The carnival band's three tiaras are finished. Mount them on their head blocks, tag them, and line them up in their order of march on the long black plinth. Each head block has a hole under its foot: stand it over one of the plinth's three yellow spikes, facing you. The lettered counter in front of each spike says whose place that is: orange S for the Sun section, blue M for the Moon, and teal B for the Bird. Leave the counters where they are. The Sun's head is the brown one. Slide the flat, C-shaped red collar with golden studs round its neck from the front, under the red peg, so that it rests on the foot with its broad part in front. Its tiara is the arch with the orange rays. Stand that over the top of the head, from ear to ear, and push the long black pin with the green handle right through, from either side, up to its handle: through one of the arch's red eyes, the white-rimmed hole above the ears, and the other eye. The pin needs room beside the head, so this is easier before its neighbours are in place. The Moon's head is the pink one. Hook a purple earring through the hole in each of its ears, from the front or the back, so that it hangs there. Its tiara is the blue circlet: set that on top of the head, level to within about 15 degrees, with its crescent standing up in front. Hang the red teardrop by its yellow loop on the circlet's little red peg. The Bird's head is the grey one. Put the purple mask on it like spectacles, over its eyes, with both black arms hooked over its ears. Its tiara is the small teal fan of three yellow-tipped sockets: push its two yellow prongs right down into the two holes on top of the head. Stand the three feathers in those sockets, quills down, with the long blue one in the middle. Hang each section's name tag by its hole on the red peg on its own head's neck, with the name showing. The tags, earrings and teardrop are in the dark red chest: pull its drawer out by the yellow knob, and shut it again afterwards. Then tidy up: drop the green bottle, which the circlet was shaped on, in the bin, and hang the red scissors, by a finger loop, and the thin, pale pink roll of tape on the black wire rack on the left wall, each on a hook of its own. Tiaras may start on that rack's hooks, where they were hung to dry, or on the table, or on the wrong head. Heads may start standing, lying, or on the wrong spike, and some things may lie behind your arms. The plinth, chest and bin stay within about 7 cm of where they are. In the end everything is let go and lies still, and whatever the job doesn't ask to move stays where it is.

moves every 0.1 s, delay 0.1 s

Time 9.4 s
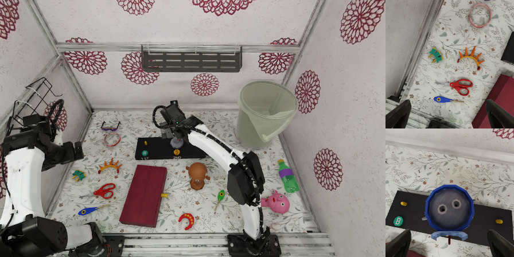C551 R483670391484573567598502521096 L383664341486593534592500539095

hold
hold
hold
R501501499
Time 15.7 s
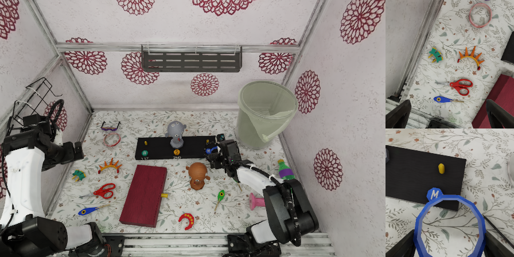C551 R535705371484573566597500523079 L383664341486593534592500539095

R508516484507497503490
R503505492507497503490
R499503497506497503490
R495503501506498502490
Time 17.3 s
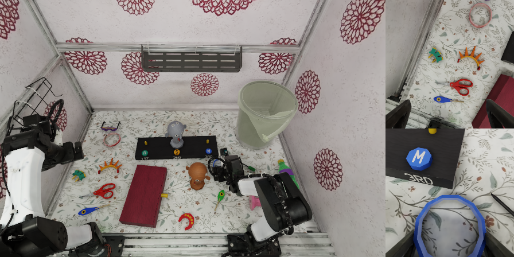C551 R539719366483572567597500524079 L383664341486593534592500539095

R497502494
R497503494
R498503494
R498502495
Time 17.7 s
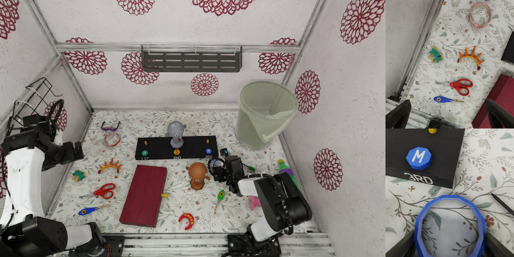C551 R539719365483572567597500524079 L383664341486593534592500539095

R497500497
R497498499
R497498499
R498498500
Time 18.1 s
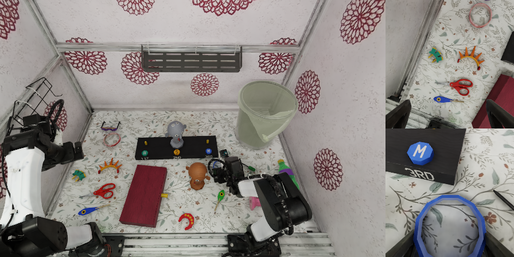C551 R538720365482572567597500525079 L383664341486593534592500539095

hold
hold
hold
R500499500500500500517
R501499500500500500517
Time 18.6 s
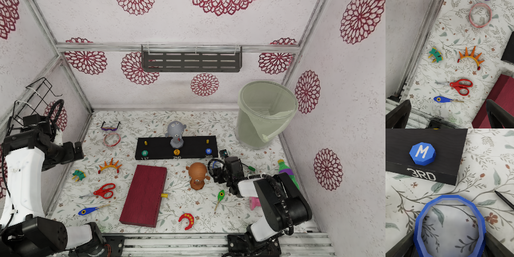C551 R538719365482572567597501525082 L383664341486593534592500539095

R500500500499500500513
hold
hold
hold
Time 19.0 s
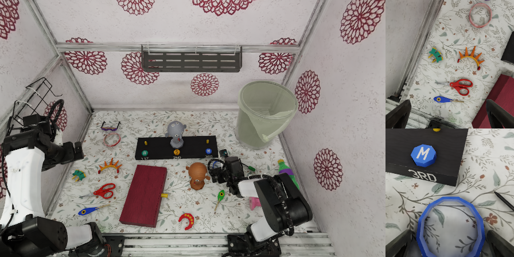C551 R538719365482572567597501526095 L383664341486593534592500539095

hold
hold
hold
R500499502
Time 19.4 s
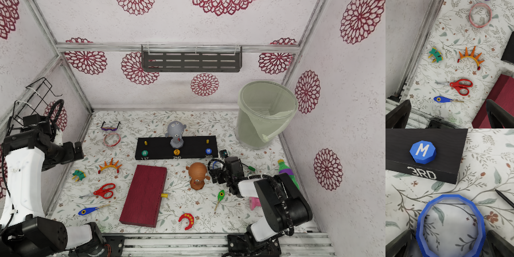C551 R538720364482572567597501526095 L383664341486593534592500539095

R500498502
hold
hold
hold
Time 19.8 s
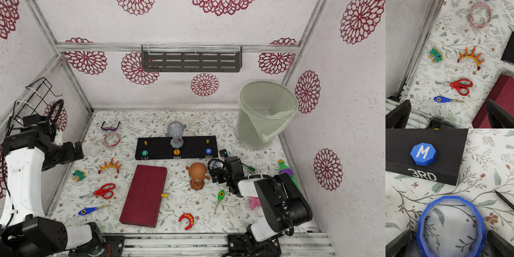C551 R538719364482572567597501526095 L383664341486593534592500539095

hold
R503498493 L512501508502500500500
R506495487498501500500 L525501516504501499500
R506496485 L527501518505501499500
R507497479495500499500 L529500519506500499500
R509500474494500498500 L529500519506499500500
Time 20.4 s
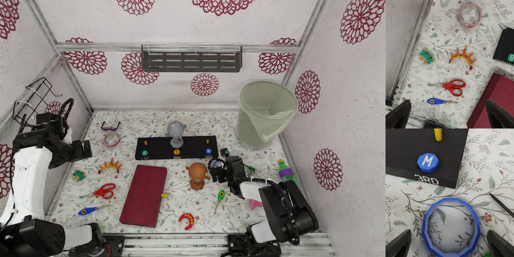C551 R538715363481570568597501526095 L392665346489592536594498535095

R509499471493499498500 L533500520506500500500
R511491472495499499500 L536500521506501500500
R511485472497498499500 L535500522505500500500
R512481471498497500500 L535501522505500500500
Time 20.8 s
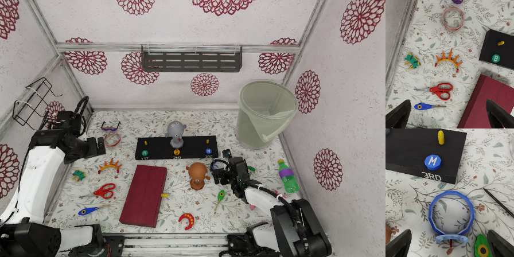C551 R540707358480569569596502527095 L405666351491591541596496529095

R511478475499496500500 L535501522505500500500
R511478480499496500500 L534498522506500500500
R509475486500495501500 L535496522506500500500
R504482491499496501500 L522494518505499500500
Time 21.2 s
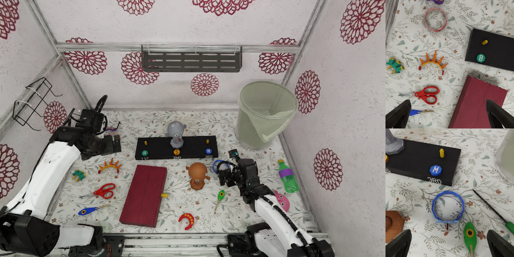C551 R544695353477565573596502529095 L418669356494591542597496524095

R503478496501495501500 L523491519506499500500
R503475499503495502500 L526490520507500500500
R506465502506495503500 L534490522507501500500
R503470502505496502500 L527492518506501500500
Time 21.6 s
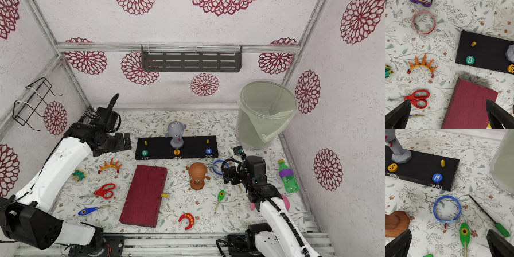C551 R546686353474560575595503531095 L427669360495590544598495521095

R502470503505495502500 L526492519506500500500
R503470503505495502500 L528491520506500500500
R506463505507495503500 L535490523507501499500
R503471504506495502500 L527492518506501499500
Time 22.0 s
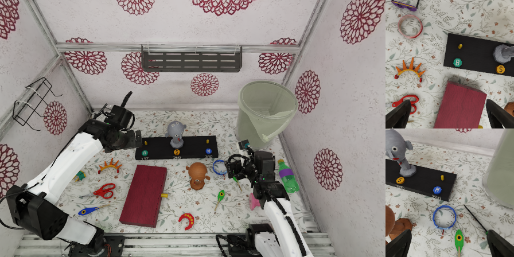C551 R549675354471554579594503533095 L437669365497589546598494517095

R501470504506494503500 L526493518506501499500
R502469503505494503500 L528492519506501500500
R505462504507495503500 L536491524507502500500
R505458505508495503500 L541493524507503499500
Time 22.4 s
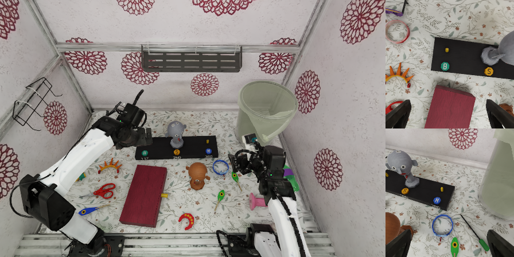C551 R551663356468547582593502535095 L447669369499587549599493513095

R505461503508494504500 L540495525507503499500
R505463503507495504500 L538494525507503499500
R505470502506496503500 L539495526507503499500
R504478502504496502500 L539496527508503499500
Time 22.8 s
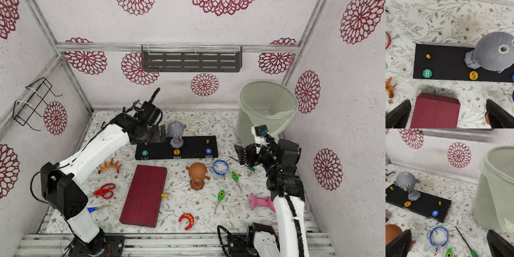C551 R554648357465536586593501537095 L460671376503586551599493507095

R505483502503497502500 L539498527508503499500
R503491502 L534500527507503499500
R500496502 L529501526507503499500
R498501502 L523500523506502499500
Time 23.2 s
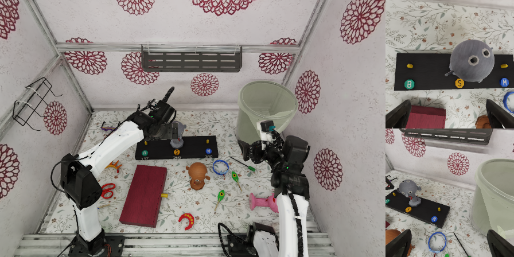C551 R555644357463533587592501539095 L471674382506584554600491503095

R499502502 L519499520506502500500
R500502502 L518496517506502500500
R500502502 L512494513506502500500
R500501502 L510495512505501500500
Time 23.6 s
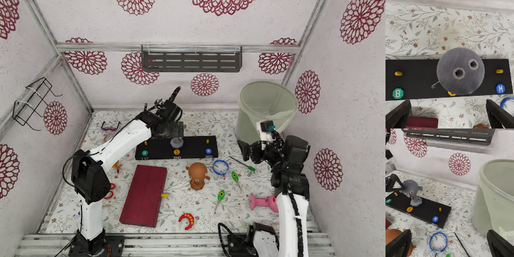C551 R555644357462533586592501540095 L476676386507583555600491501095

L508496511504501500500
L508498512504501501500
L508500511504501501500
L509500511504501501500
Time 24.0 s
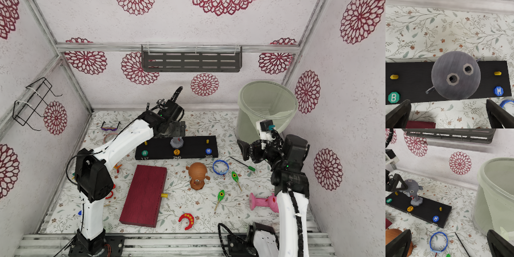C551 R555645357462534586592502540095 L478677388507583555600491501095

L509499511504502501500
L508496510504501500500
L506494508504501500500
L505492506504501500500
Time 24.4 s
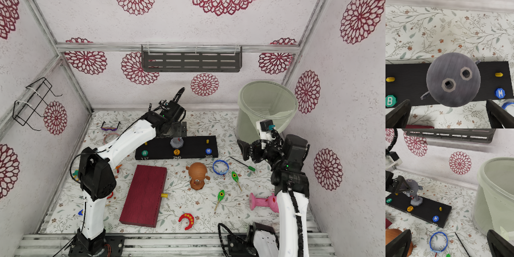C551 R555645357462534586592502540095 L479679389507583555600491500095

L504492506504501500500
L504492506504501500500
L504492506504501500500
L504493505503501500500
L502496503
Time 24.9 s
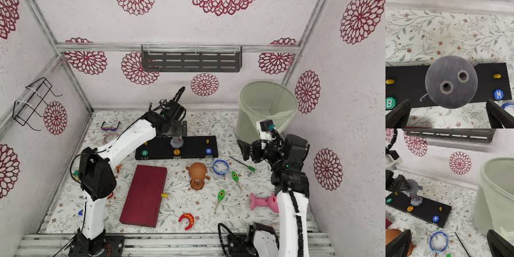C551 R555645357462534586592502540095 L480677390508581558600491499095

hold
L499502500
L499502500
L500502500
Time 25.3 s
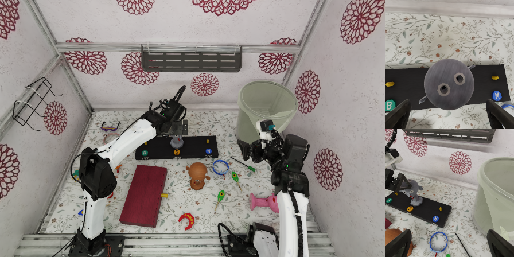C551 R555645357462534586592502540095 L480677391508581558600491498095

hold
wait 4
L500506506
L500512512501500500500
L501515516
